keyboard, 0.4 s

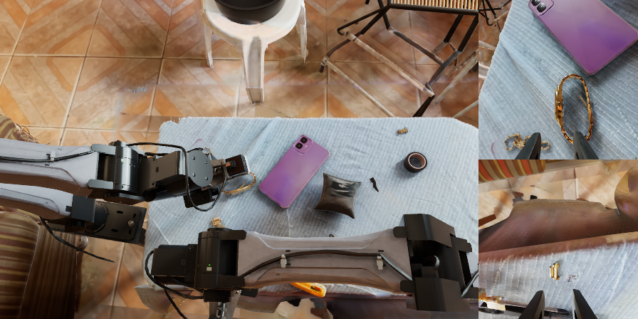R -64 681 30, -1 100 -2, -98 -1 20, 27. L -89 654 222, 51 79 33, 22 25 -94, 31. Camera 718, -7 93 36, 100 8 0

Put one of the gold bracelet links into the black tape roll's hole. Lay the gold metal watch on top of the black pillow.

R> x1 L> d1 s1 x1
